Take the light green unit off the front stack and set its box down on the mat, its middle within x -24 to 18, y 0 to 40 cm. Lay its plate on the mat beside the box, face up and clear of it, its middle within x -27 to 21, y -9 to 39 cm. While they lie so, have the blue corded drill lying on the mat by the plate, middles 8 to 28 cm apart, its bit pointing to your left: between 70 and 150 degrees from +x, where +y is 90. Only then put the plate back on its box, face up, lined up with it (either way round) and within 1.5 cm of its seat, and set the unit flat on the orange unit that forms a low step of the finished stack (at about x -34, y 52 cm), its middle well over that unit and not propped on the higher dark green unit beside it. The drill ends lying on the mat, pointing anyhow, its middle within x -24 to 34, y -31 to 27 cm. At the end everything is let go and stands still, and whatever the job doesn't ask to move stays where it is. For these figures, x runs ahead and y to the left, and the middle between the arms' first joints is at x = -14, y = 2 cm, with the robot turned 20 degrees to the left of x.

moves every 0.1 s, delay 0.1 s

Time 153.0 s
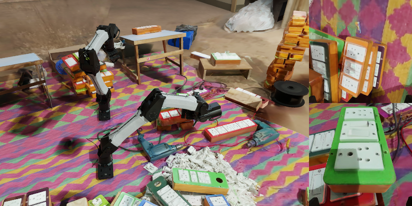C533 R551694535482543588598513514095 L425655634490586550559546433095

R498497501
R499497501
R499498501
R499498501
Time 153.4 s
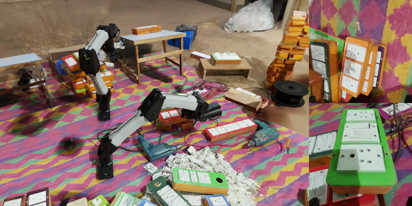C533 R551694535482543588598513514095 L425655634490586550559546433095

R499499501
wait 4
R495495508
R492492516502500500500
R490495526
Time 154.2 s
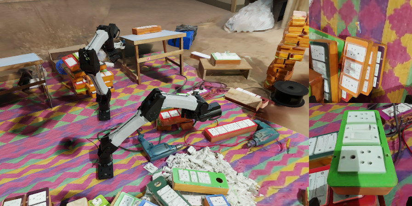C533 R551694537481542589598514514095 L425655634490586550559546433095

R490495533
R495491535503501496500
R498489534503502496500
R501488528502502496500
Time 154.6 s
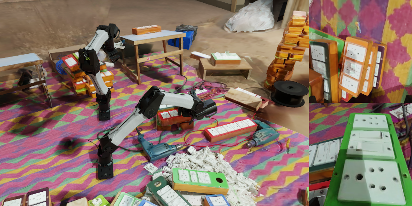C533 R546696547478541589597517516095 L425655634490586550559546433095

R502487524501502495500
R504488516501503495500
R504489511500503495500
R504490507500503496460
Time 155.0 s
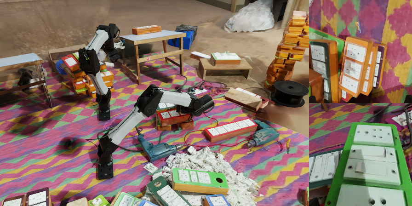C533 R545695553478539589597516517095 L425655634490586550559546433095

R504491503500503496460
R502491502500502497460
R502491501499502496460
R502491501499502496460
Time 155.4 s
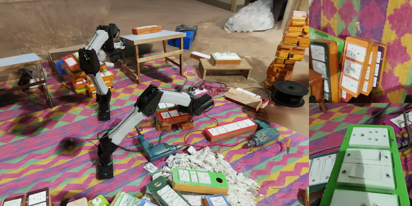C533 R546695553479539590597516516084 L425655634490586550559546433095

R500477504503500493490
R498464506506499490490
R491453510507500487490
R484443514507501484490
R475444521507503483490
R472450528507506483490
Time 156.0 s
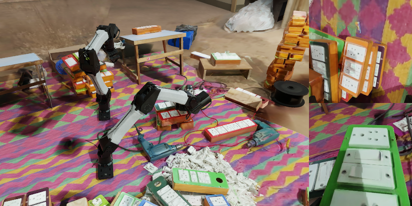C533 R540689555480539590598512516084 L425655634490586550559546433095

R474462529507507485490
R478470529507510487490
R482472529507512487490
R482470528508513487490
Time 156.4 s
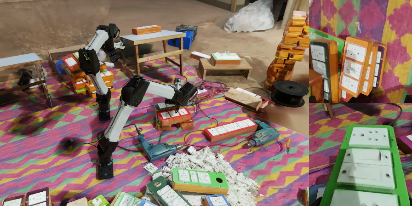C533 R526688563484541590599509513084 L425655634490586550559546433095

R492464522509511487490
R492459523511512486490
R490458524511513486490
R483460526511514487490
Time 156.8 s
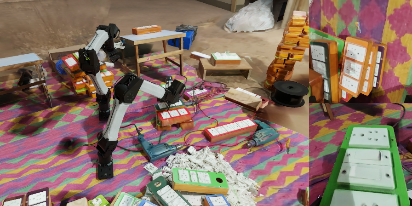C533 R518688570491542590600507506084 L425655634490586550559546433095

R490459522511512488490
R488457524513512488490
R489456523514514488490
R485456524514515489490
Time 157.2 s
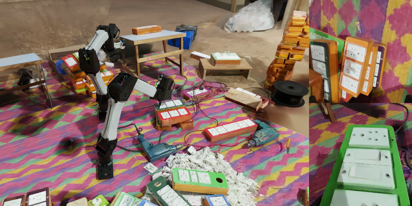C533 R507688576497543590600506501084 L425655634490586550559546433095

R492455520514513489490
R489455522515513489490
R489457521516515489490
R485459522516516490490
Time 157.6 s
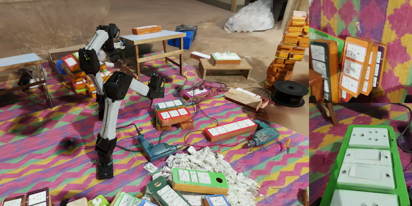C533 R498689582502543590600504496084 L425655634490586550559546433095

R484468521516514491490
R487475518515513492490
R494482515515513493490
R502480513515513493490
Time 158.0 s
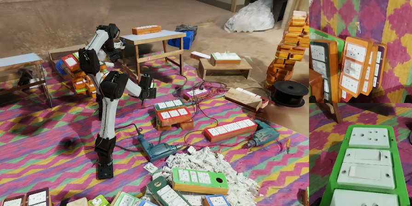C533 R486694587506545589600503492084 L425655634490586550559546433095

R500486514515513493490
R494493516515512494490
R488503517514511495490
R492500514513510496490
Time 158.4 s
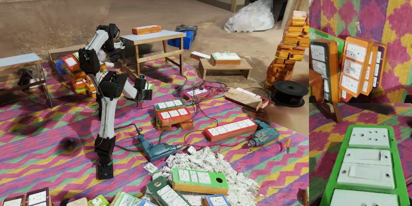C533 R481698589510543590599502488084 L425655634490586550559546433095

R497501512514511495490
R502500511516511495490
R504500512517511495490
R505499510516510495490
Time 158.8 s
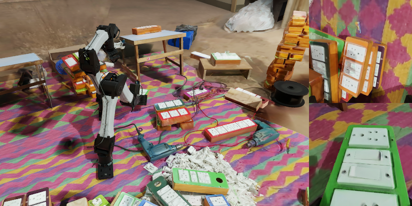C533 R473711590511545588599503487084 L425655634490586550559546433095

R506493509516509495490
R510484509517508495490
R513480509517508495490
R513482507516508495490
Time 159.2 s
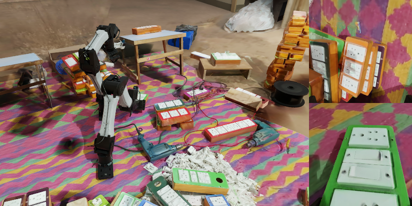C533 R472717591512545589599502486084 L425655634490586550559546433095

R512484506515508495490
R511489503512508496490
R511494501509507497490
R509499499507507498490
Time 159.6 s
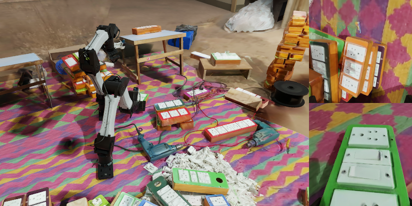C533 R472718592513542590599502485084 L425655634490586550559546433095

R509502497505507498490
R509504496503507498490
R508503496503507498514
R508502496503507498513
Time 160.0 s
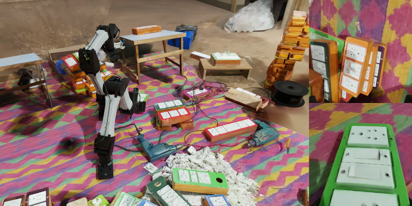C533 R472719592513542590599502485083 L425655634490586550559546433095

R508502496503507498512
R508501496504507498500
R508501496504507498500
R508501496504507498500
R508499493503506498500
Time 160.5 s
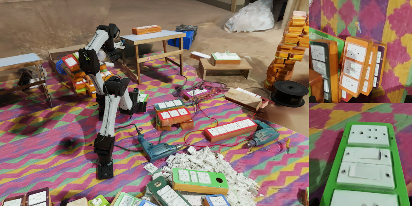C533 R472720592513542590599502485094 L425655634490586550559546433095

R507497491502506498500
R506494490501504498500
R506488491502504498500
R506485491501503498500
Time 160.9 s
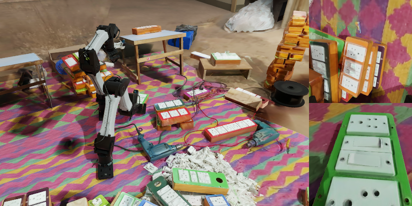C533 R472723589513545588599502484094 L425655634490586550559546433095

R507481493502503497500
R508478496504504497500
R507479498505503497500
R508480499505503497500
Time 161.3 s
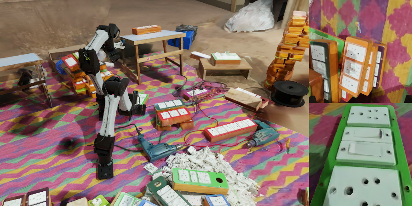C533 R471723587513547587599502484094 L425655634490586550559546433095

R508480500505503497500
R507479501505503496500
R507478501506503496500
R507478501506503496500
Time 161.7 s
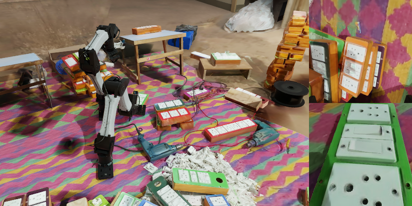C533 R471724587513548587599502484094 L425655634490586550559546433095

R508478501506504496500
R508478501506504496500
R509478501506504496500
R509478501506504496500
R509478501506504496500
R509478501506504497500
R500500500500500500500
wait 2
R502499500
R500493497498502499500 L505502501500499498473
R499487494496504498500 L509505502500498497473
R499474489493507499500 L515509502499497494486
R501460486492510500500 L520513503499496492500
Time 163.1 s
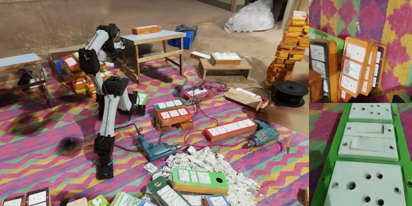C533 R469724585512553584599502485094 L426656633490587549560545433068

R505449487494512501500 L522513505499495491500
R512450479494514501500 L524514505499495490500
R518458472492516501500 L526514505498494489500
R521464464490517502500 L529516504497494488500
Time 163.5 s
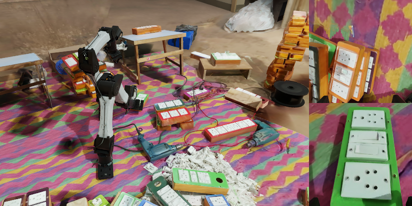C533 R469712580517560578597502477094 L431659634494587548565540435068

R520472471493515501500 L524513504498495490500
R519473468493514501500 L525514502497495490500
R520474464493514501500 L526515501497494489500
R520470458492514501500 L530518500496494488500
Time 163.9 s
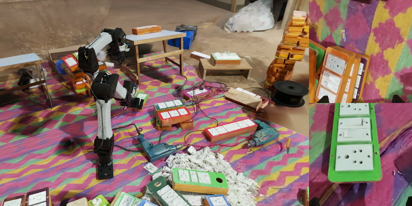C533 R470708570520570568595503469094 L437663634498589546570534437068

R518471465495512500500 L525516501496495490500
R517473464494512501500 L526515500496494490500
R517476461492513502500 L527515499496494489500
R518473456491514502500 L530518497495494489500
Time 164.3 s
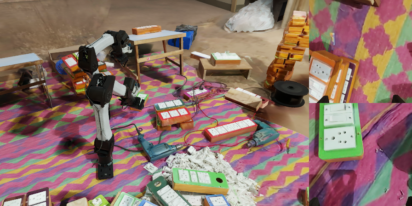C533 R472703558522578559593503462094 L443667633503590544575527439068

R516472465495512500500 L525516497496495490500
R516472464494512500500 L525516496495494491500
R516475461493512501500 L526517494495494490500
R518473455491513501500 L529518492494493490500
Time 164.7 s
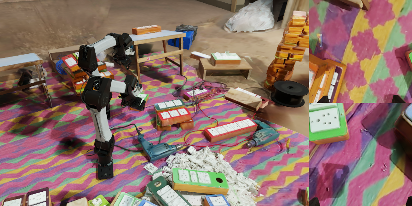C533 R475698548522584550589503455094 L449671632507591541579520442068

R516475464494511500500 L524516494494494492500
R517478463494511501500 L524515493494494492500
R519483461494512502500 L524517492494493491500
R523483455493513503500 L527520488493493491500
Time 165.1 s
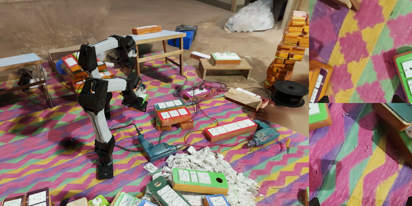C533 R479694536523589540584502446094 L455675629511592537583512445068

R518482466496510501500 L522516491494494492500
R517484467496509502500 L522515491494494493500
R517488465496509503500 L522516490493493493500
R522490458495511504500 L525519486492493492500
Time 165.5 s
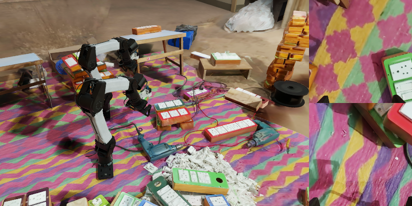C533 R484693525522593530577503437094 L460679626514593534586505449068

R518489466497508502500 L521517488492494493500
R517489467497507502500 L520517487493494494500
R518489466496507503500 L521517486492493494500
R522489460495509504500 L523520482491493494500
